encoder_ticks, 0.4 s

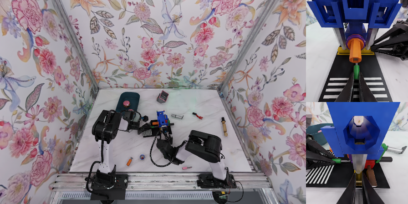R joints 64 119 38 51 53 25, 293 -6 35, 94 12 -31, 12 -99 0, 13. L joints -12 119 49 18 62 48, 338 83 23, 10 -92 -39, -99 -12 2, 12. Camera -124 71 882, 63 -1 -77, 0 -100 1
2773,3404,2480,2626,2649,2336,13,1914,3404,2600,2250,2752,2598,12

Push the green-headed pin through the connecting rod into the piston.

2773,3404,2480,2626,2649,2336,0,1911,3404,2594,2270,2747,2589,0
